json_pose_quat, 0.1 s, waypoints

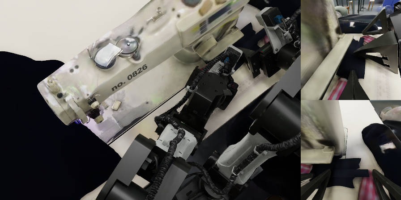R 195 -447 29, 82 1 -58, 0 -100 -2, 93. L 192 -348 17, 33 -81 -47, -93 -36 -5, 0. Camera 29 -13 1005, 20 -15 -97, -61 -79 0
{"right": {"position": [0.195, -0.447, 0.029], "rotation": [0.007, -0.888, 0.004, -0.460], "gripper": 0.093}, "left": {"position": [0.192, -0.348, 0.017], "rotation": [0.274, 0.700, -0.497, 0.433], "gripper": 0.000}}

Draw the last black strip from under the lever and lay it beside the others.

{"right": {"position": [0.195, -0.446, 0.029], "rotation": [0.005, -0.887, 0.004, -0.461], "gripper": 0.094}, "left": {"position": [0.192, -0.347, 0.014], "rotation": [0.269, 0.703, -0.500, 0.428]}}
